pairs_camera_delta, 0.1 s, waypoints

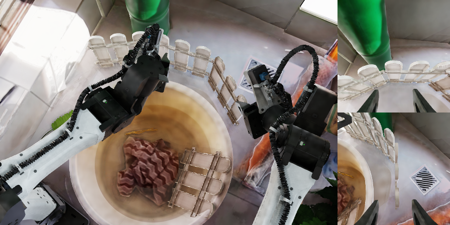R 182 -28 814, -34 -42 84, 88 -45 13, 48. L -34 -138 860, 25 -65 72, 95 29 -6, 48. Camera 1016, 0 -24 -97

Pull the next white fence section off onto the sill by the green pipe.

R: position x=+0 y=-1 z=+0 rotation rx=+0.1 ry=+0.3 rz=+0.7 grip=+1 | L: position x=+1 y=-1 z=+2 rotation rx=-0.2 ry=+0.1 rz=+0.8 grip=-1
